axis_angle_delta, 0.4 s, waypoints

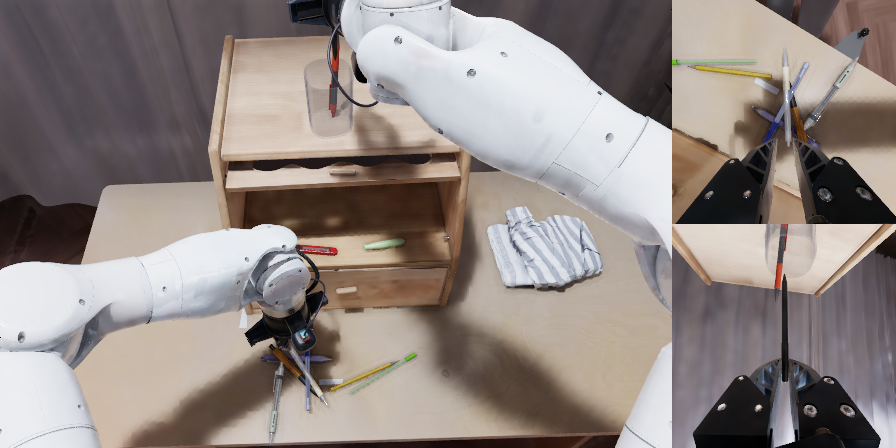R 636 9 618, 91 23 -34, -25 97 0, 7. L 408 99 70, -5 -3 -100, -52 85 0, 16. Camera 9 -3 983, 58 2 -81, 0 -100 -3

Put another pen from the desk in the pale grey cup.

right position: 0.0 0.1 -6.9; rotation: 0.68 -0.73 -0.05 0.2; gripper: 0.0
left position: 0.5 0.3 -3.6; rotation: -0.30 0.21 0.93 2.2; gripper: 1.5
